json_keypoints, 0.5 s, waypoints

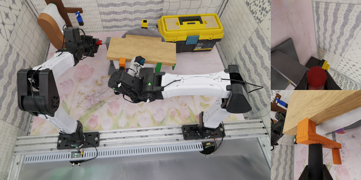R 206 74 235, 77 34 -53, -13 -73 -67, 22. L 465 198 186, 76 -41 -50, 51 -9 86, 26. Camera -192 26 833, 48 -2 -88, -7 -100 -2
{"right": {"points": [113.1, 32.2, 299.4, 208.5, 89.2, 249.4, 202.9, 58.0, 221.1]}, "left": {"points": [373.3, 247.0, 245.9, 476.7, 195.7, 205.7, 453.4, 199.9, 166.5]}}

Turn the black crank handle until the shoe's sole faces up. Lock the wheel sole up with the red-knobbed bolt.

{"right": {"points": [113.5, 35.2, 295.8, 207.6, 84.0, 238.8, 204.9, 69.4, 225.4]}, "left": {"points": [372.8, 245.7, 246.1, 470.1, 196.9, 194.7, 459.9, 198.7, 177.5]}}
